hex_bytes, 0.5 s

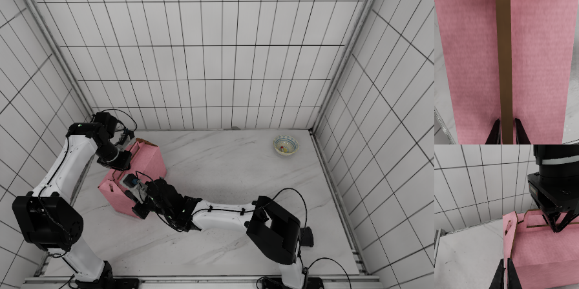R -294 664 365, -89 24 38, 39 0 92, 2. L -346 689 490, 6 97 23, 96 0 -28, 14. Camera 898, -1 75 66, 100 1 0

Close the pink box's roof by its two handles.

74F84D5337F87F38062188087FF6B27ED8A981CACB
